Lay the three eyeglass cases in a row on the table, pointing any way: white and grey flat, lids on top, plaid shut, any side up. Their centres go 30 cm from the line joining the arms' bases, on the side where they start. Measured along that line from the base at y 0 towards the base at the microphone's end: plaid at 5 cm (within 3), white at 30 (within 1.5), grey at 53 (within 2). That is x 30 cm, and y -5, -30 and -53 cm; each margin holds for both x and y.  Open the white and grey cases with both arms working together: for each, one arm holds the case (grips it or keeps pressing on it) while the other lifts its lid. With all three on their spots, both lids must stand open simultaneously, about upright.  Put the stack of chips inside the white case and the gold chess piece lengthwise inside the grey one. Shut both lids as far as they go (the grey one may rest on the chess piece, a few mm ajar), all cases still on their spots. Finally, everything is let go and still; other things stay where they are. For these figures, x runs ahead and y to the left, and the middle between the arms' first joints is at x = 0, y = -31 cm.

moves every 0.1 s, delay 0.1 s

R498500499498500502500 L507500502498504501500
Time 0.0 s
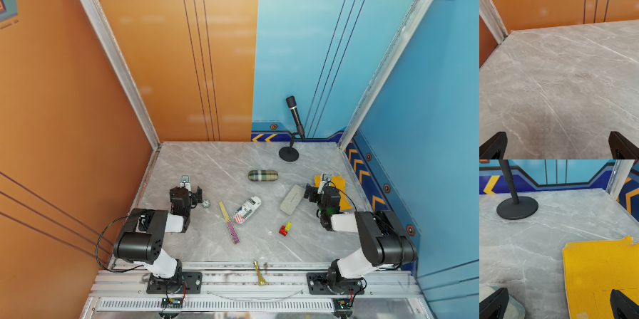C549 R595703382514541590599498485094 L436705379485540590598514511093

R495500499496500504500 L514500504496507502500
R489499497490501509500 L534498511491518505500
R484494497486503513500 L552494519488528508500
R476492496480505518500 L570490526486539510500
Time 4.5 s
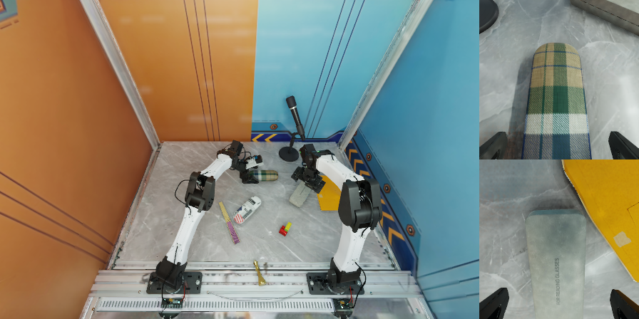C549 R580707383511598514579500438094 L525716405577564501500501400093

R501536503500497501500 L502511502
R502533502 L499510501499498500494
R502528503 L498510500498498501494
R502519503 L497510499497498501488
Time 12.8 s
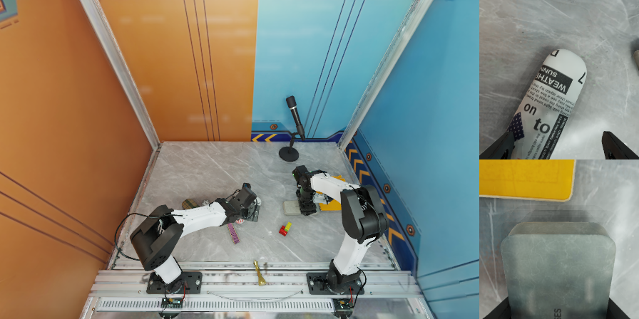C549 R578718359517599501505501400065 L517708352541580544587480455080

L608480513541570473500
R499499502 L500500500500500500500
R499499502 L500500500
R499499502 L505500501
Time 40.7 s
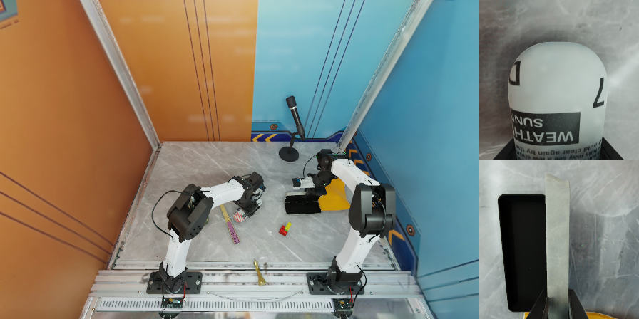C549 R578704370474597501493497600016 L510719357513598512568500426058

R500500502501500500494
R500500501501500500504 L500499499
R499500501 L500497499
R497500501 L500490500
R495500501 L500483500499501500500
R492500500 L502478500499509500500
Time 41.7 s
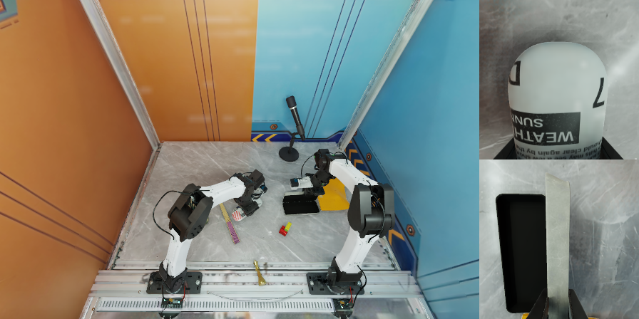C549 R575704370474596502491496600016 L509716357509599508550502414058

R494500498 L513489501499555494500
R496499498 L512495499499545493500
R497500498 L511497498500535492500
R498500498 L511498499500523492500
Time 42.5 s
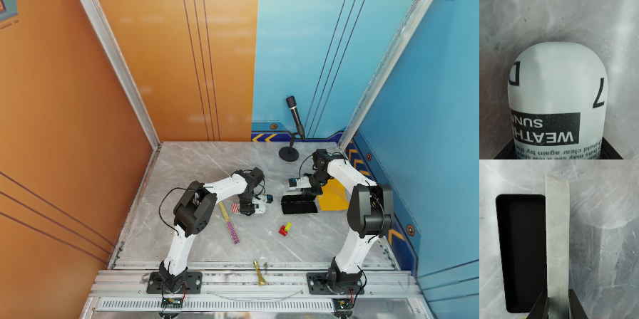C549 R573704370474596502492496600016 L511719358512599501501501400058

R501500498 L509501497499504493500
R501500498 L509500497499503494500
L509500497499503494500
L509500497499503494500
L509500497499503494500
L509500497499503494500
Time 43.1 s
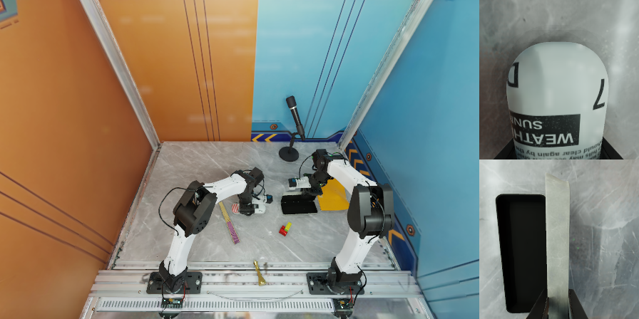C549 R573704370474596502493495600016 L511719358513599501500501400058

L508500498499503494500
L508500498499503494500
L508500498499503494500
L508500498499502495500
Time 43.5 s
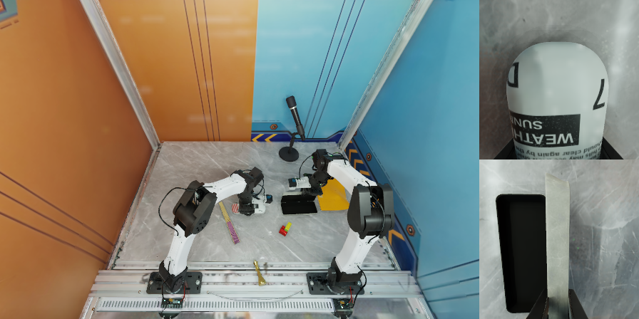C549 R573704370474596502493496600016 L511719358513599500500500400058

L508500498499502495500
L508500498499502495500
L507500498499502495500
L508499498500502495500
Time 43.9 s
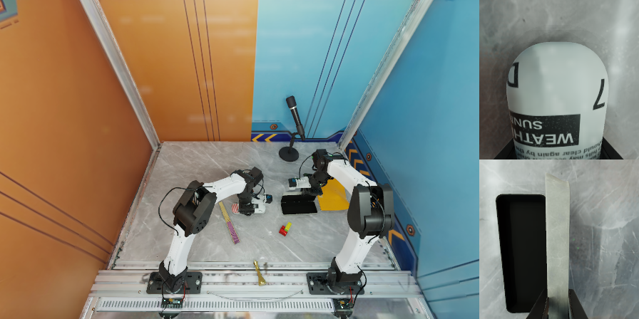C549 R573704370474596502493496600016 L511719358514599500500500400058

L508499498500502495500
L507499498500502496500
L508500498500502496500
L508499498500502496500
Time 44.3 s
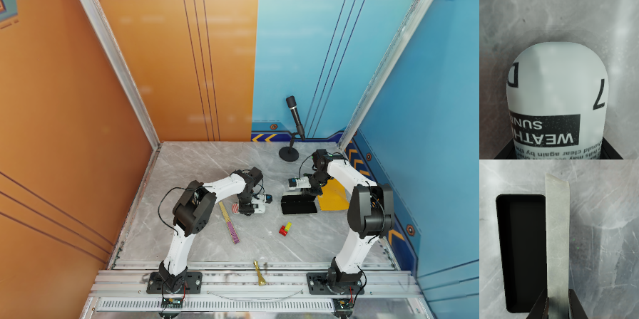C549 R573704370474596502493496600016 L511719358514599500499500400058

L508499498500502496520
L508499498500502496520
L507495498499502496513
L504490499499501497500
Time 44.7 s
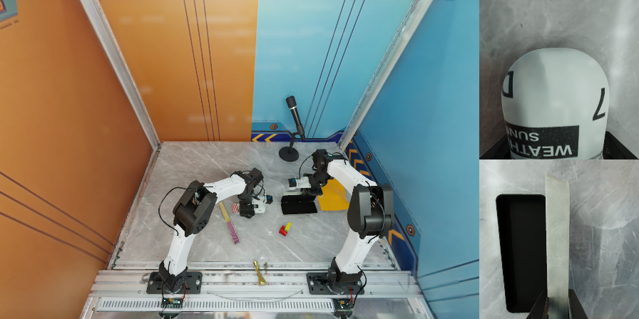C549 R573704370474596502493496600016 L512720358517599500498500400077

R501499500499500500535 L500483499
R500499500500500500535 L499476500
R500496504501500500521 L498465501
R500493508503500500500 L498456502
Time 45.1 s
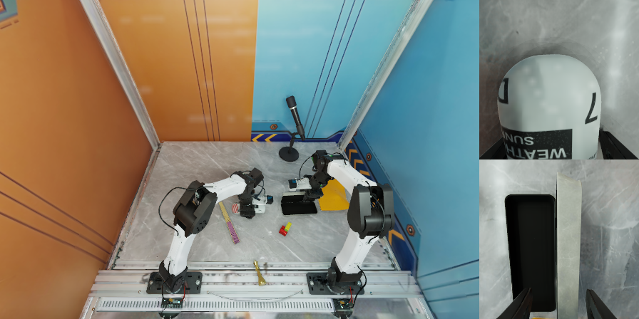C549 R574704367474597498493500600050 L513719357517599498498499400077

R499484509504500500500 L492453501502496493500
R499476511505500500500 L485452499502492488500
R490469511507501502500 L472456498503485477500
R481466509508501504500 L465463500504479469500
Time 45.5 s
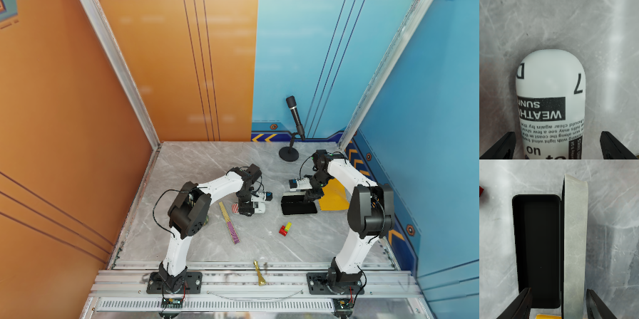C549 R574701367475597497493501600050 L509711356525597499502499400077

R460470502510503508510 L462471502506476460500
R442472498511505513510 L466472508510475454500
R425479495511506519514 L473478512515479453500
R417485496510507523509 L479481516519483455500
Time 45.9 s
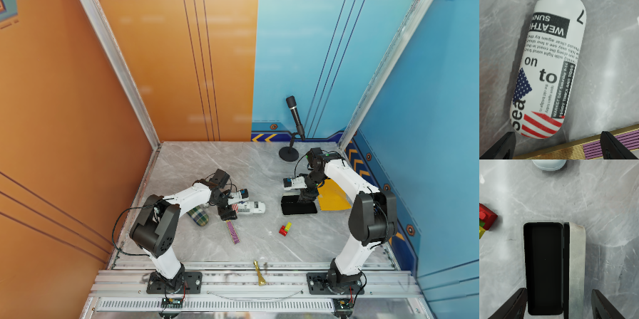C549 R563696363471596501493497600061 L492711351550586509526495404077

R414493500509508526513 L490487518519490463500
R413497503508508528508 L496491520519494471500
R419500506506507528510 L503489521517498480500
R424500510506505527506 L505492519513499487500
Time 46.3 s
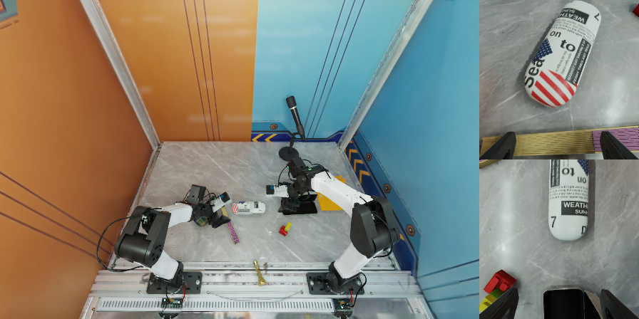C549 R540700354456590501497498600077 L485716351571566526538494408077

R439495515506504523505 L505489516510500492500
R452494516506503520500 L504487513507499494500
R468493517505502515500 L502487510505499496500
R478491516505501511500 L500489507503499496500
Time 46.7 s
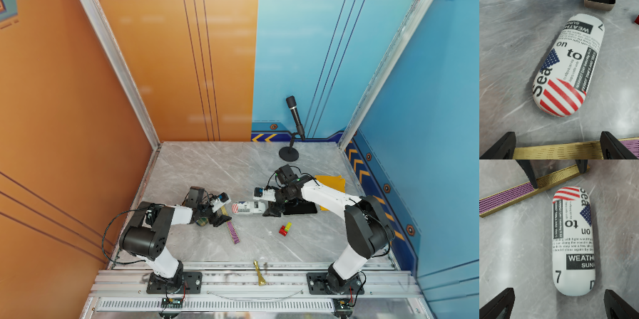C549 R525703353442581503502497600082 L487716354575558530538500407077

R483490515505500509500 L500491505502499497500
R485490513505500508500 L499492505501499497500
R486491512505499507500 L499493504
R487492512505499507500 L499495503
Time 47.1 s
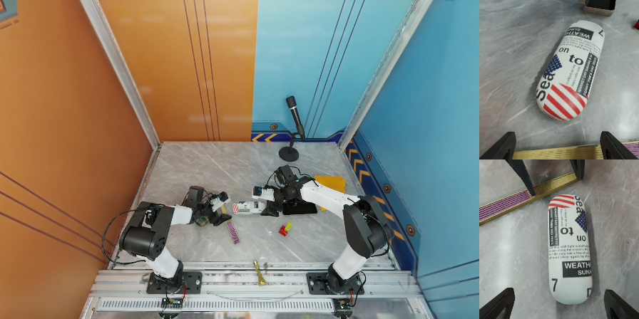C549 R524702354440580505503497600082 L487715355577556531538499408077

R489492510504499506500 L500495503
R491493509504499504500 L500496503
R494493507503499503500 L500496502
R496495505 L500496502
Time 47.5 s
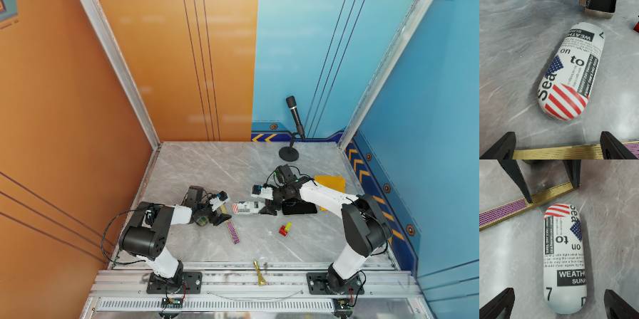C549 R521702356436577506503495600082 L486714355577556531538498408077

R498496504 L500497502
R500497502 L501497502
L501497502
L500497502
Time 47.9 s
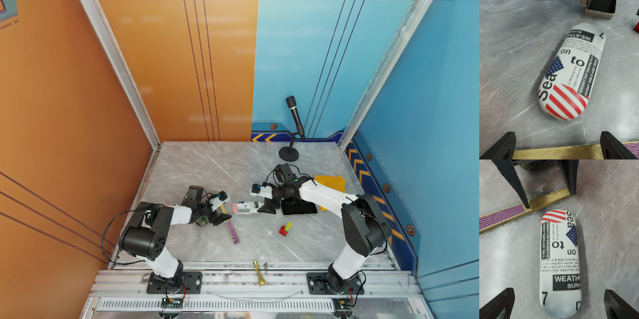C549 R520700357435576507503493600082 L486714355577556531538499408077

L500498502
L500499502
hold
hold
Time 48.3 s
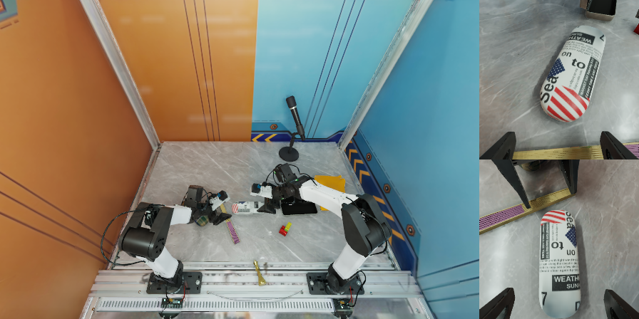C549 R520700357435576507503493600082 L487713355577555532538500408077

hold
hold
hold
hold
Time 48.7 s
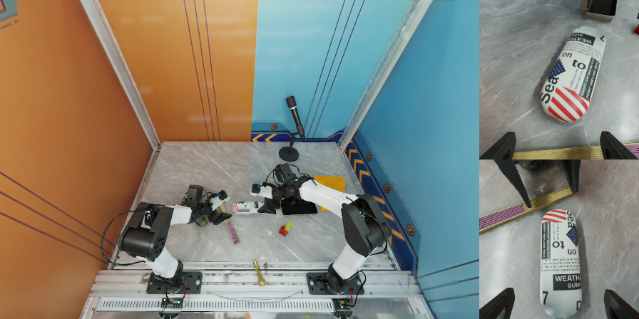C549 R521700356436576506503494600082 L487713356577555532538500408077

hold
R497506501
R494512502501498500500
R489524504501497500500
R485534504501496500500
R485533504501496500500
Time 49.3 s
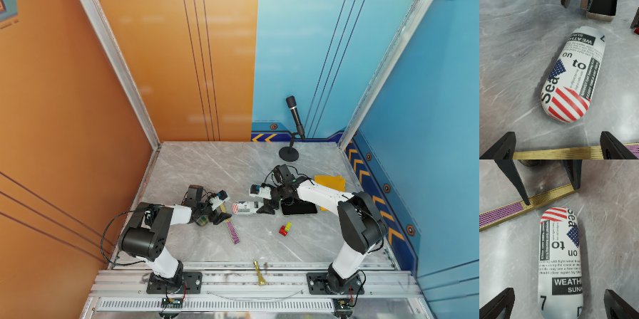C549 R518706357436577504500495600082 L487713356577555532538500408077

R487527503502497501500
R492517503
R495510502
R498507499
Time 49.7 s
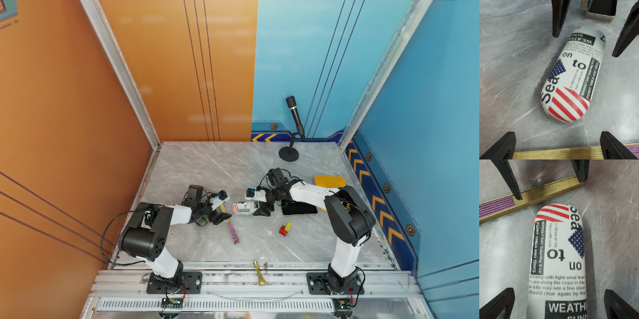C549 R515711358436577503498494600082 L487713356577555532538500408077

R500507497
R501508496499500499495
R501509495499500499495
R502509495499500499494
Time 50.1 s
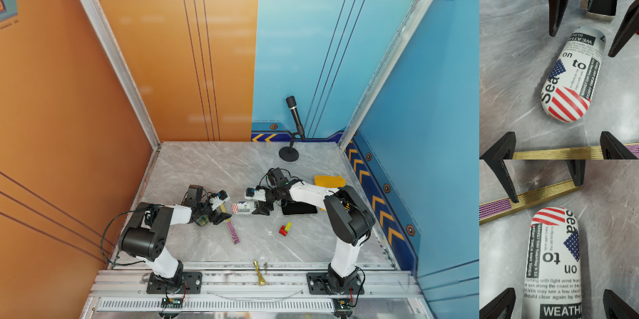C549 R515711359435576505498492600080 L487713356577555532538500408077

R503509495499500499494
R506506497499501499494
R507503499500501500494
R508500500500501500494
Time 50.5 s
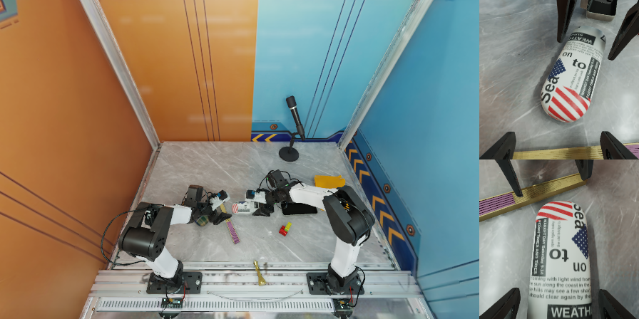C549 R516714357436577503498494600070 L487713356577555532538499408077

R508499500501500500494
R508496502501500501494
R508496501501500501494
R506495500500500501494
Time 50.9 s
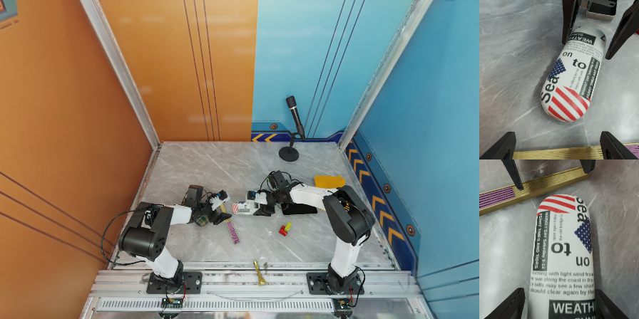C549 R517715357436577503498493600062 L487713356577555532538499408077

R503495499500500501494
R503494498500500501494
R503494497500500501494
R503494497500500501495
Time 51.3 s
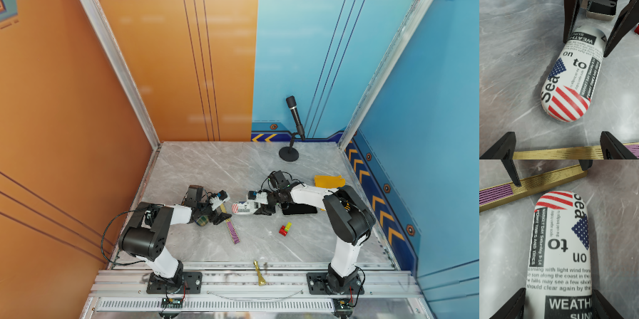C549 R517715357436577504498493600058 L487713355577555532538499408077

R502495498499500500495
R502495498499500500507
R501495499
R500495500
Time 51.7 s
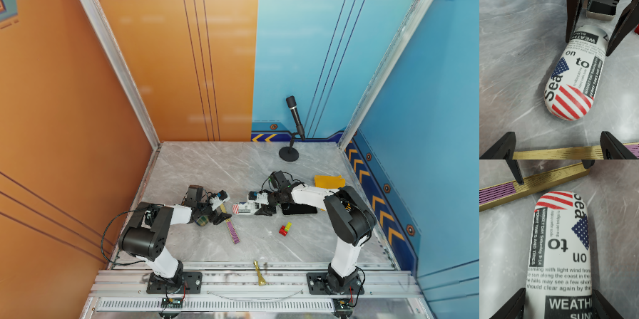C549 R518715356436577503498494600057 L487713355577555532538499408077

R498495502
R497495503
R497495504
R497496504
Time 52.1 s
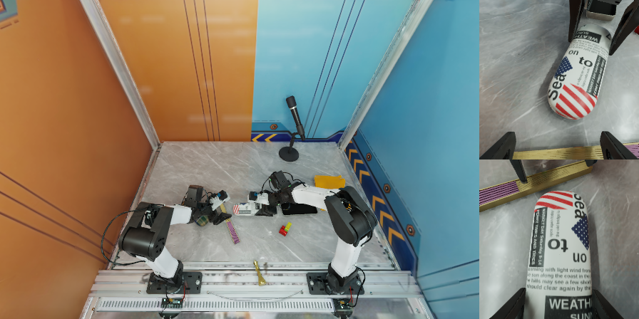C549 R519715356437577502498495600058 L487713355577555532538499408077

R497495504502500502517 L502501499
R497495503502500502517 L504503499500499501500
R497496504502500501511 L510507498
R498499503 L514511498
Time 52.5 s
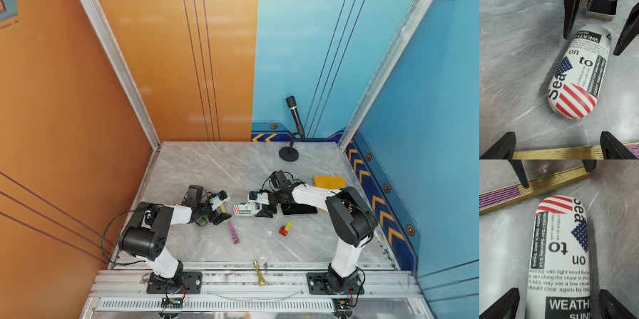C549 R518713356436576503497494600074 L487714355577556532539499408077

R498502501 L518514498500498502500
R498504499 L518514499500497502500
R497505497 L516511501501496501500
R497505497499502499500 L513509503501496501500
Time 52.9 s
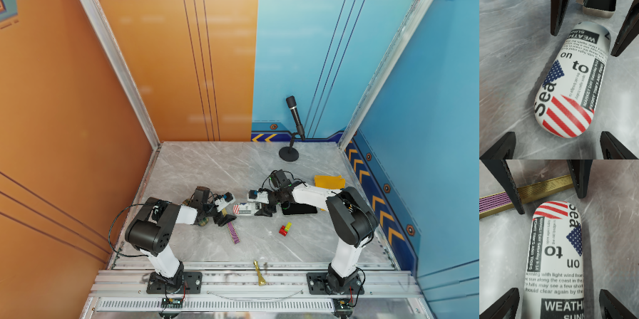C549 R518712357435576504497493600074 L494718355576557530537499407077

R498505497 L509506503502496500500
R499506496499502498500 L506504503502497500500
R500506496499502498500 L503501502502497500500
R501507496498502498500
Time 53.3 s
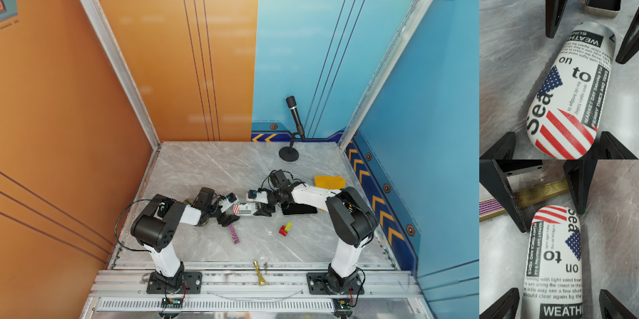C549 R516712357434575504497492600074 L496719356576557532539499408077

R502507496498502497495 L501502500501498501495
R503508496498503497495 L501502499501499501495
R503508496498502497494 L501502498501499501494
R503507497498502498494 L500502498500499500494
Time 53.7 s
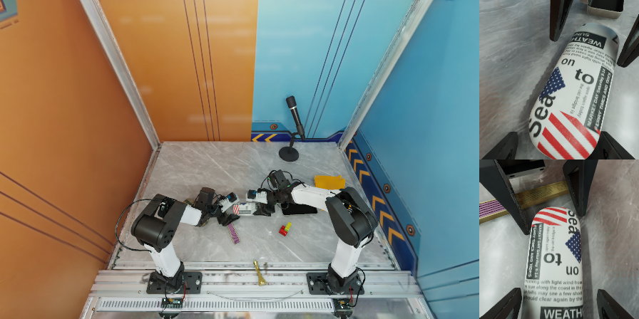C549 R516712357435575505498492600068 L496719356575557533540500408072

R503504498499501499494 L499502498500499500494
R502503499499501499494 L499501499500499500494
R501502499500500499494 L500501500500500500494
R500500500500500500494 L500500500500500500494
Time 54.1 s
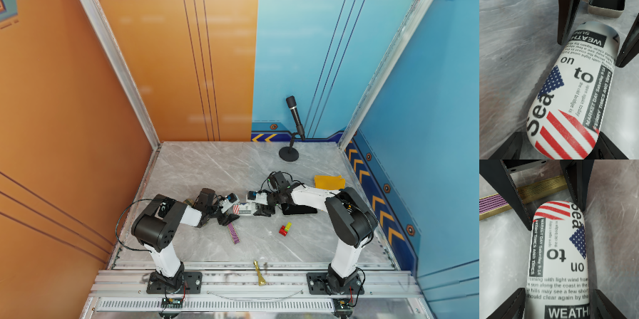C549 R517713356436576505500494600059 L496719356575557534541500409063

R500500500500500500494 L500500499500500500494
R500500500500500500494 L500500499500500500494
R500500501500500500495 L500500500500500500494
R500500500500500500495 L500500500500500500494
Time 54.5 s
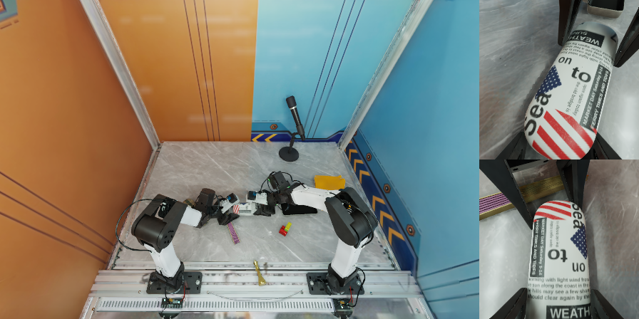C549 R517713356436576505500493600057 L496719355575557533540500409054

R500500500500499500507 L499500501500500500494
L500500501500500500495
L500500501500500500495
R500499500498499500500 L500500500500500500507
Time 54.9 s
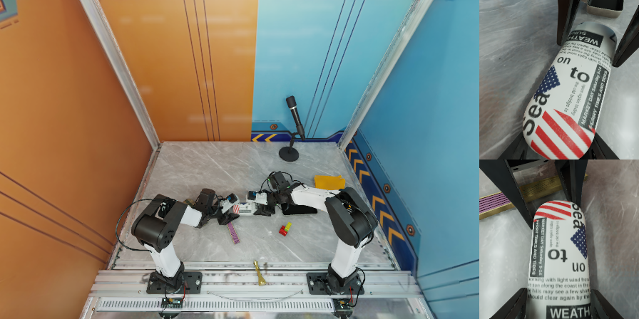C549 R517713356436576505500493600057 L496719355575557533540500408054

R500499500495499500500
R499497501487499500500
R498496501480498500500
R498495502473498501500
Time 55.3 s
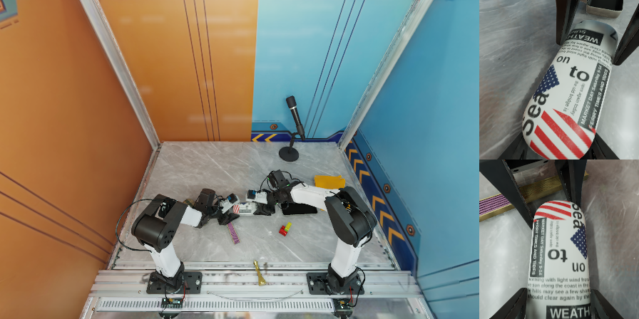C549 R517713357437578498499502600057 L496719356575557534541500409054

R499494501468499501500
R500495500468499502500
R500495498469500502500 L502500498
R501496496475500502500 L502500497
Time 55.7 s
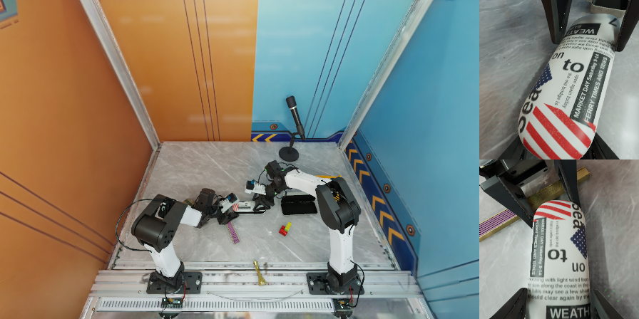C549 R516711359437574476499530595057 L496719356574557535542501409054

R501497495480501502500 L502500497
R501498495487501502536 L501500498
R501499495491501502536 L501500498
R502499496493500502521 L501500498
